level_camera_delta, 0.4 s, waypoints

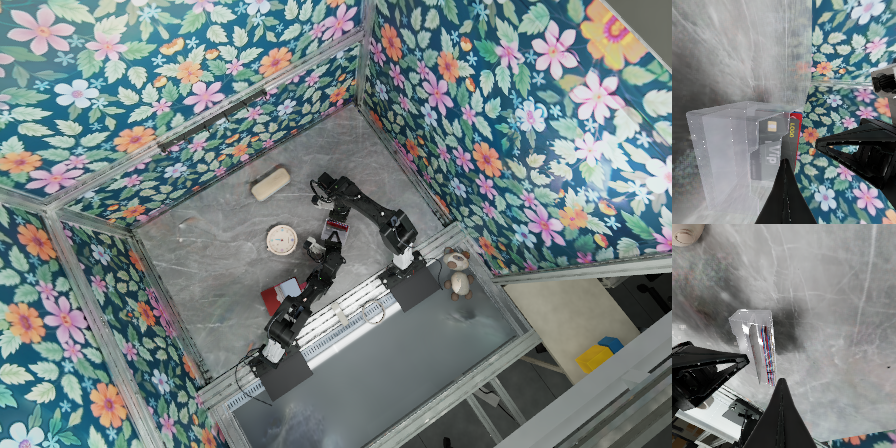R 14 1285 314, -3 98 -18, 34 18 92, 0. L -6 1320 249, 12 39 91, 6 -92 38, 0. Camera 1388, 0 98 21, 100 0 0

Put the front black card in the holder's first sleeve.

R495500487480496511501 L500500500500500500500
